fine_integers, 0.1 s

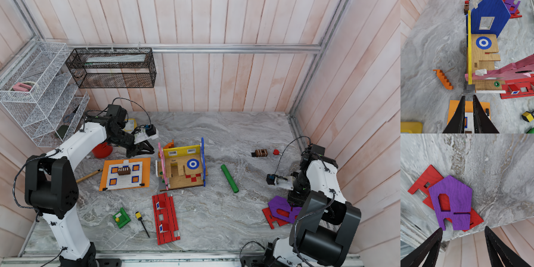R 218 -419 85, 3 -4 -100, 93 -38 4, 68. L 388 129 154, 10 -68 -73, -99 -14 0, 15. Camera -124 -62 877, 64 -1 -77, -1 -100 0
21827,-41876,8498,25671,17252,46,6818,38831,12935,15433,19170,-16718,7624,1506

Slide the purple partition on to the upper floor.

21314,-41540,7458,26126,17407,69,6830,38776,12890,15203,19191,-16683,7535,1486
